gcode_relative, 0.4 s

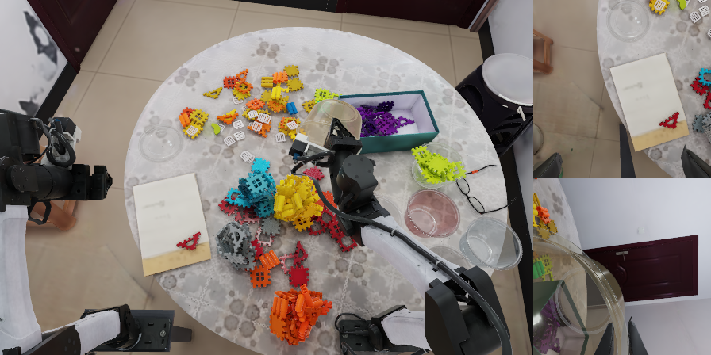R 441 -181 287, 100 5 -2, 3 -14 99, 9. L 272 346 314, 45 -2 -89, -1 -100 2, 92. Camera -17 -10 927, 44 -2 -90, 1 -100 2

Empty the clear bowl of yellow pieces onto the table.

T1 G91 G1 X-9.5 Y-31.4 Z-2.4 A11.9 B7.4 C-6.1 S0.0
